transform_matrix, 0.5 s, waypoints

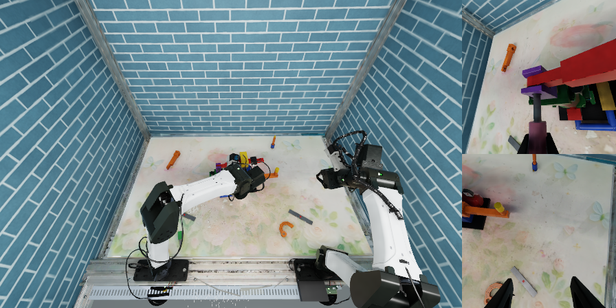R 274 -321 257, 60 14 -78, 23 -97 0, 54. L 311 87 188, 67 43 -60, 9 -85 -51, 14. Camera -123 35 861, 64 0 -77, 0 -100 -1
right matrix: 0.764 0.227 0.604 0.274 0.175 -0.974 0.145 -0.321 0.621 -0.005 -0.784 0.257; gripper: 0.054
left matrix: 0.736 0.093 0.671 0.311 -0.289 -0.853 0.435 0.087 0.613 -0.513 -0.601 0.188; gripper: 0.014

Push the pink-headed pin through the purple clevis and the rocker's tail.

right matrix: 0.766 0.226 0.601 0.274 0.173 -0.974 0.145 -0.321 0.618 -0.007 -0.786 0.256
left matrix: 0.734 0.096 0.672 0.317 -0.284 -0.856 0.432 0.087 0.617 -0.508 -0.601 0.190; gripper: 0.000
